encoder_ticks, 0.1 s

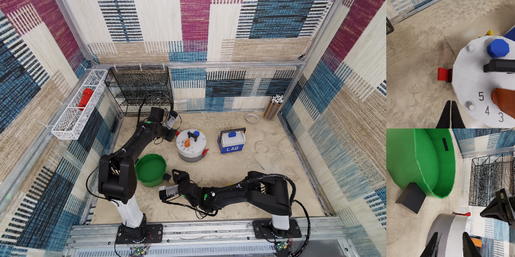R joints 75 113 57 34 38 -69, 234 150 109, 78 54 -32, 34 7 94, 29. L joints -13 102 83 -36 15 18, 445 163 153, 48 -38 -80, -58 -81 3, 3. Camera -113 60 882, 63 -1 -78, -3 -100 -1
2900,3329,2692,2432,2475,1268,29,1905,3208,2996,1640,2220,2249,3

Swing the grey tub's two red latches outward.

2776,3193,2805,1997,2356,1516,19,1882,3270,3041,1719,2175,2219,0
